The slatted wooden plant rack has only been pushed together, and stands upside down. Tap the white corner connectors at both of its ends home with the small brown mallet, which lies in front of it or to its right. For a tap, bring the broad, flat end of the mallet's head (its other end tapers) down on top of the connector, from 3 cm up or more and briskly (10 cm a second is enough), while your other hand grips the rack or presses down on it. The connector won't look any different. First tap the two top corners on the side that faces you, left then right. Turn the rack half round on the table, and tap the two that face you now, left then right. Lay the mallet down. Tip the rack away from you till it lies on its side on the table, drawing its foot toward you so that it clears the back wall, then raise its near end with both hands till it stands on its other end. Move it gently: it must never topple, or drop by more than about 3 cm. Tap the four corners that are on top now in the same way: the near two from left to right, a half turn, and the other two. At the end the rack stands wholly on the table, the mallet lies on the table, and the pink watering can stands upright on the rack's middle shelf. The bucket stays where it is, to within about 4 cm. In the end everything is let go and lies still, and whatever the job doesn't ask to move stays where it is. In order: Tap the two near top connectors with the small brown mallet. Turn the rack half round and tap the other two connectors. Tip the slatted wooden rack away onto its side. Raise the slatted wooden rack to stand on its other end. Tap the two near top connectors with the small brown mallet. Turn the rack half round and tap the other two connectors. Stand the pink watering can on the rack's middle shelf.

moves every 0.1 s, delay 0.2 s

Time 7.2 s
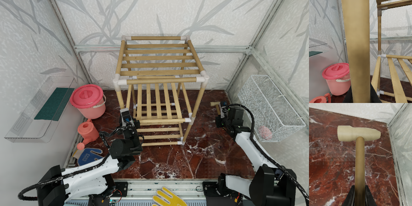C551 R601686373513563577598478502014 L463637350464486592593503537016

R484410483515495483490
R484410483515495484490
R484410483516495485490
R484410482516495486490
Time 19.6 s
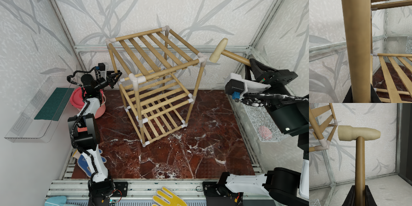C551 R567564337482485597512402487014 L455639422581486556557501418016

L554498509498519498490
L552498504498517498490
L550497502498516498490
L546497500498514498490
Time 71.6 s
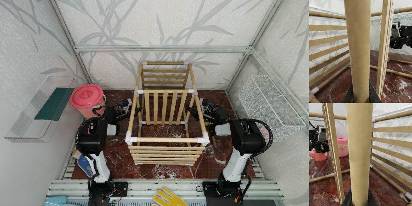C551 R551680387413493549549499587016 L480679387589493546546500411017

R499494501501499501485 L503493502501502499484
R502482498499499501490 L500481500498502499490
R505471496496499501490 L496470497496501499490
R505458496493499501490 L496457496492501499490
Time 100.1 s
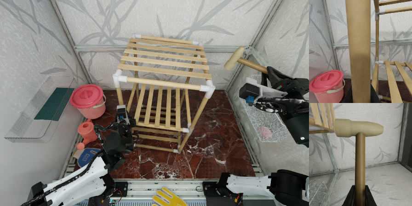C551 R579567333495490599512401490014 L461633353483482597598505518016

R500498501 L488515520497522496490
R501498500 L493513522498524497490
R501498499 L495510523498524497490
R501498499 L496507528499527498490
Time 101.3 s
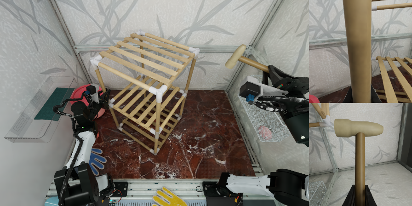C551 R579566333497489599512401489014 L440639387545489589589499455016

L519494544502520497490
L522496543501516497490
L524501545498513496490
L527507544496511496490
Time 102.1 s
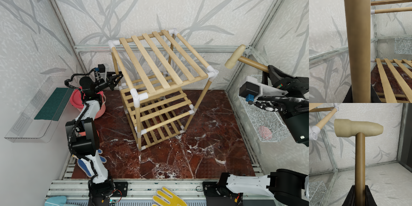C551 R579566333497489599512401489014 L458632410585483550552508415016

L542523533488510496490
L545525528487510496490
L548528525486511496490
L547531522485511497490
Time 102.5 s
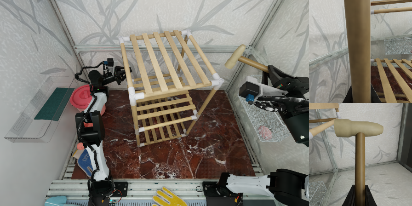C551 R579566333497489599512401489014 L471630416593483532534511406016

L545532521484510497490
L540533520484508497490
L537532519484507497490
L535532519484506497490
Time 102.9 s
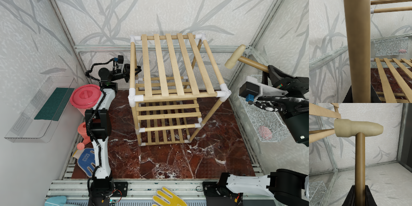C551 R579566333497489599512401489014 L484629415598484515517512402016

L536532518484506497490
L527532520484503497490
L519531522484500497490
L512531524484497497490
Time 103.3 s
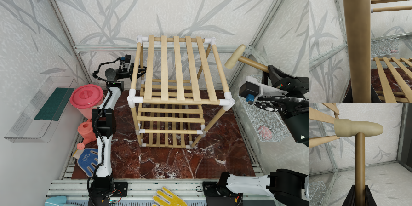C551 R579566333497489599512401489014 L492629414599485506508511401016

L508530526485495496490
L508529527485495496490
L507529527485495496490
L507529527485495496490
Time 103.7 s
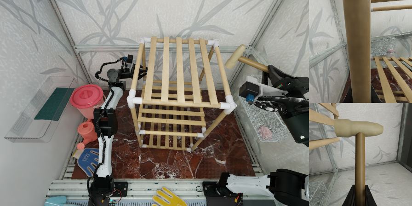C551 R579566333497489599512401489014 L494630413599486503504511401016

L507526525486495496490
L505518520489495496490
L503505513494495496490
L499493507498496497490
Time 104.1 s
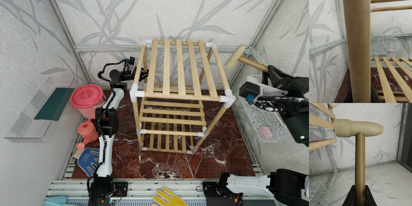C551 R579566333497489599512401489014 L496639417599487505505499400016

L498493507498496497490
L499493507498496497490
L498493506498496497490
L498494506498496497490
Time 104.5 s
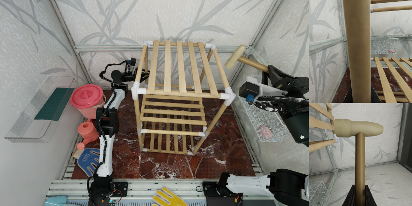C551 R579566333497489599512401490014 L496639418599486505505499400016

L497494505498497498490
L496494504498497498490
L496494503498498498490
L495494502498498498490
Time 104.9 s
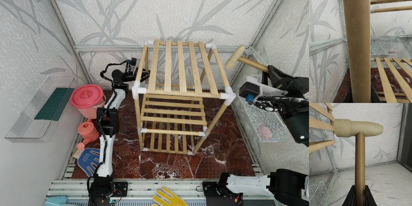C551 R579566333497489599512401490014 L497639418599486506506499400016

L496494502498498498490
L496495502498498498490
L496495502
L496495502
L498495501
L499495500
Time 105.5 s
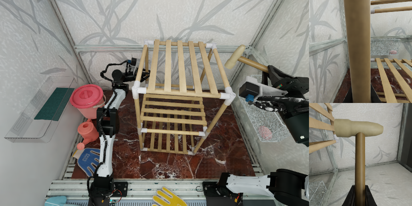C551 R579566333497489599512401490014 L497639419599485507507499400016

L499495500
L499495500
L499495500
L499495500
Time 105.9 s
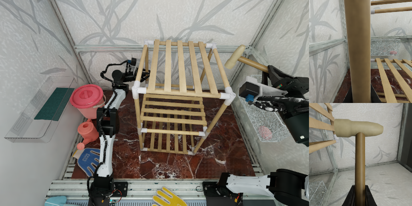C551 R579566333497489599512401490014 L497639419599485507507499400016

L499495500
L499495500
L499496500
L499495500
L499495500500500500540
L499495500500500500540
L500498497503501501540
L503512491508505506515
L504523491508507509508
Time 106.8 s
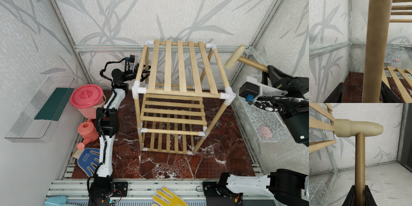C551 R579566333497489599512401490014 L496633421597479515513490401056

L505526492507507509500
L505526492506508509500
L504525493504507508500
L504524495502507507500
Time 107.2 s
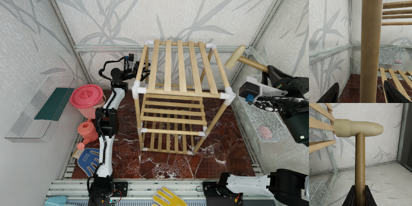C551 R579566333497489599512401490014 L496631420596478515514494401067

L496523496499503506500
L489521497497499504500
L475516495496493502500
L464501488498488501500
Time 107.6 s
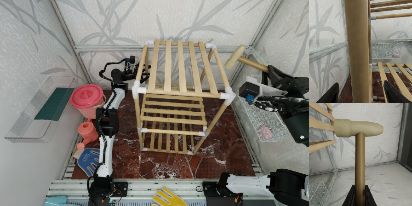C551 R579566333497489599512401490014 L496637419598482510510498401067

L458481479503486500500
L458468476507484499500
L470464472508482497500
L481468470508481496500
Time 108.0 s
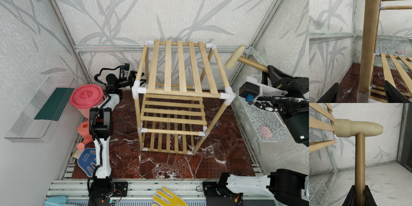C551 R579566333497489599512401490014 L484646418596486523521490403067

L489470465507478495500
L492467462508475496500
L492468458507473497500
L492470455506472498500
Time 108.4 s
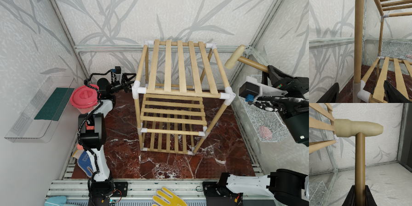C551 R579566333497489599512401490014 L476641409590483541540492409067

L489476453504471498495
L486483452501470498495
L483487451500470498495
L481489449500470498500
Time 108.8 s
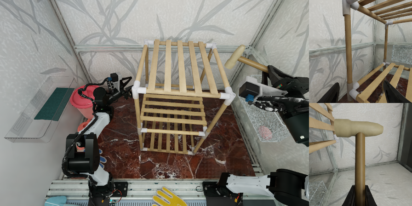C551 R579566333497489599512401490014 L474633393576479562562496422064

L479491450502470498500
L477494452503471497500
L475497456505471497500
L474499459506472496500
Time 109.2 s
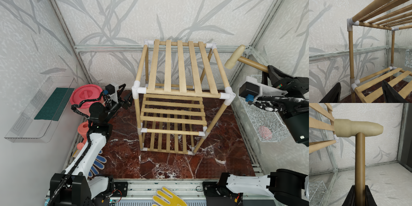C551 R579566333497489599512401490014 L470626375556474578581499442061

L474500456507472495500
L474500452508472494500
L479506445502476495500
L483513441496479495500
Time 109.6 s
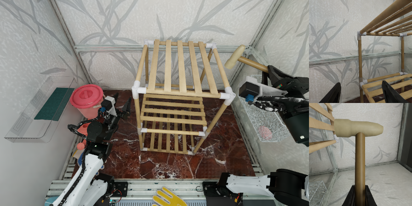C551 R579566333497489599512401490014 L465624356533463587594500465061

L491523445489486502500
L495533453483491508500
L505532472482490517500
L513522480486488521500
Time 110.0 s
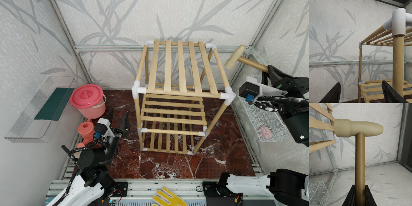C551 R579566333497489599512401490014 L466621335526459587595494469061

L514508490492484517500
L512497497496481510500
L506496502498480502500
L503496501499482496500
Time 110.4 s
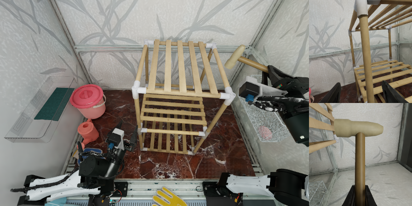C551 R579566333497489599512401490014 L476629327531476592595511471061

L498500500498486491500
L496506500498489490500
L493513502497490489500
L494518503497491490500
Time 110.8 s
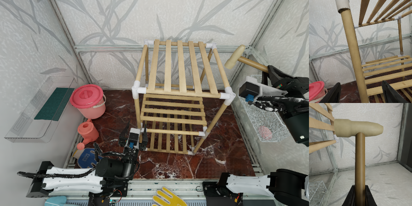C551 R579566333497489599512401490014 L483630328515479597598516488061

L493519506497494491500
L491517509498496492500
L489509506499498493500
L492504503500500494500
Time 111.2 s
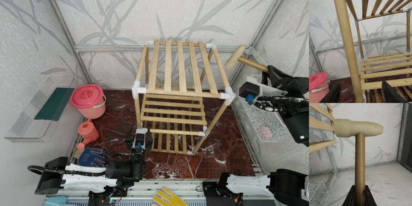C551 R579566333497489599512401490014 L485637331505483598599513498061

L498503500500502497500
L499503499
L499503499
L499503499
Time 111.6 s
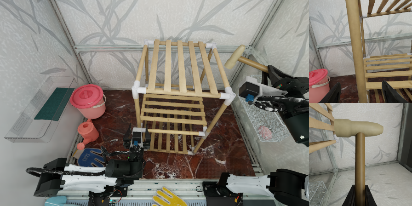C551 R579566333497489599512401490014 L483638331502483599600508499061

L500503499
hold
hold
L502499500
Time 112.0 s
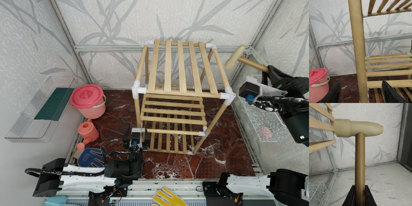C551 R579566333497489599512401490014 L482639331503483599600507498061

L501498500
L501498500
L501498500
hold
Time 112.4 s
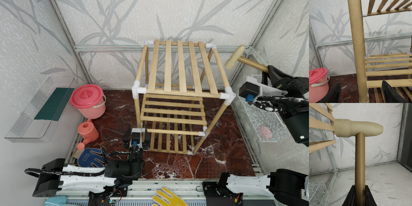C551 R579566333497489599512401490014 L482639331503484599600507498061

hold
hold
hold
hold
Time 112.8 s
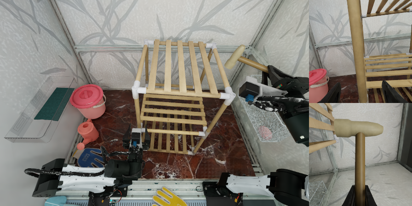C551 R579566333497489599512401490014 L483638331504483598600507497061

L500498512500494499500
L499496524501488498500
L499493530501486496500
L501490528502488495500
L499489520502492494500
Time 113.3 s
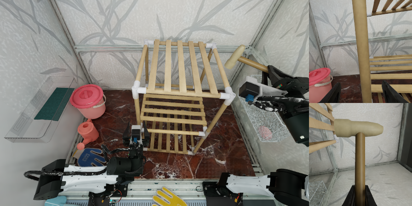C551 R579566333497489599512401490014 L481639336495483598599508506061

L495486515502495492500
L497488510502498493500
L500491507501499495500
L502493504501500497460
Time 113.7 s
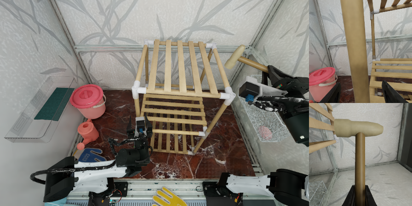C551 R579566333497489599512401490014 L481638343485482597598507516061

L502493502501500497460
L501493501501500497460
L501494500501500497477
L501494500500500499484
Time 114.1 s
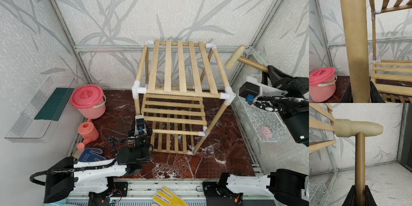C551 R579566333497489599512401490014 L481638345484482597598505517019

L501494500500500499484
L501494500500500499484
L497494502500502499490
L492494503501503499490
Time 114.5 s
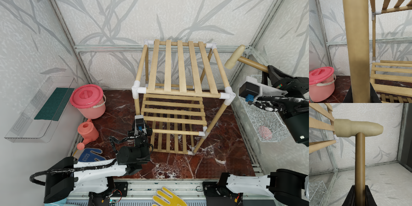C551 R579566333497489599512401490014 L481638345484482597599504517016

L485495505501507500490
L479496506501510500490
L473497509501515499490
L472499512501518499490
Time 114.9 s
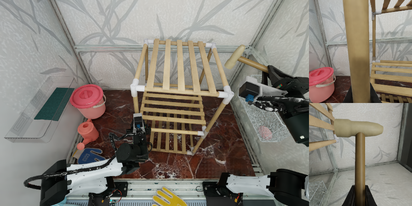C551 R579566333497489599512401490014 L479637347487483598599504514016

L475501515501521498490
L479502515501523498490
L486501515501525497490
L493499515501526498490
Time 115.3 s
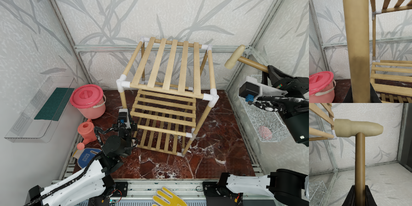C551 R579566333497489599512401490014 L466636352497483599600505504016

L499497515502528499490
L502494516503529498490
L503490519504532498490
L505490525504533498490
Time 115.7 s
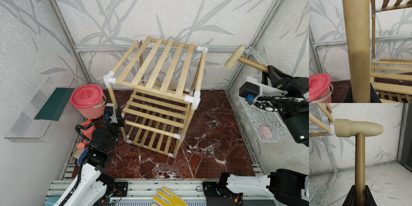C551 R579566333497489599512401490014 L455638359510485598599503490016

L509490530505535497490
L512489531505536497490
L516489520505531497490
L519489518505530497490
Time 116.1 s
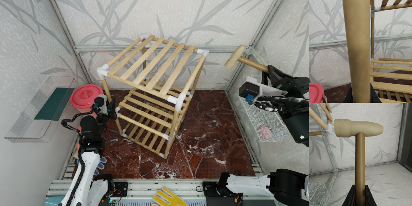C551 R579566333497489599512401490014 L448638372529486595596503471016

L520493519503530497490
L520493517502527497490
R488501502500498500490 L522494520502527498490
R477501505500495500490 L523494521501527497490
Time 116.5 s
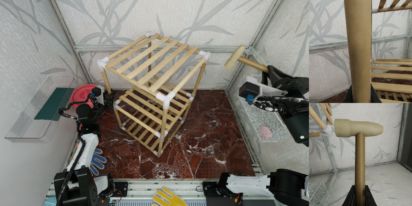C551 R579566333497489599512401490014 L447638386549485586587502450016

R477500505500496500490 L522494516501525497490
R473498506500497501490 L523494514501523498490
R465497505500495502490 L523494512501522498490
R463497505500495502490 L524494515500522498490
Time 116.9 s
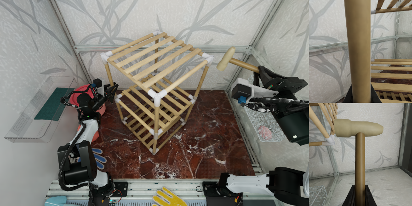C551 R572567334491490599511401491014 L449638395561484577578502438016

R461497505500496503490 L527494516500522498490
R463496504501496504490 L530495515500521498490
R466494502501496506490 L531495515500521498490
R466493502502497506490 L535495514500522498490
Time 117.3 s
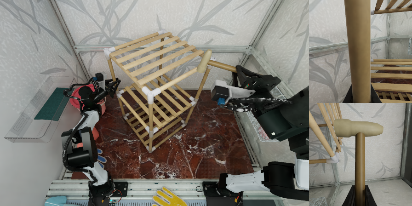C551 R557569336481493598508401494014 L452638404572483568569502428016

R465493501502496506490 L537495513499522498490
R468492501502497506490 L537495510499521498490
R466494501502497506490 L539495508499521499490
R463494501502496506490 L541496507499521499490
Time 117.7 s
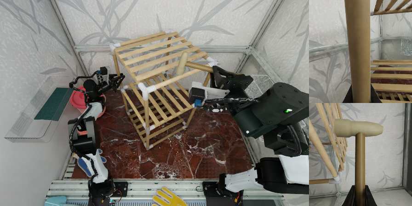C551 R541570337474493596509401495014 L457638414580482557558502419016

R464494500502496506490 L541496506498521499490
R463494501502496506490 L542496504498520499490
R462492500503495507490 L542496502498519500490
R464491499503494507490 L540496500498518500490
